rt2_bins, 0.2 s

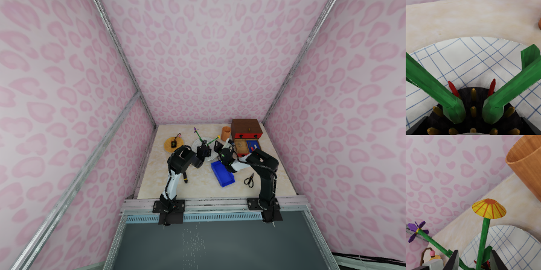R 416 -40 134, 98 20 -10, 6 -68 -73, 29. L 441 56 21, 86 -22 -46, -25 -97 -1, 76. Camera -134 87 887, 64 -1 -77, -2 -100 -1

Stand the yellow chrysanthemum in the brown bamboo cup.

0 131 127 124 130 129 127 177 128 128 128 128 128 128 80
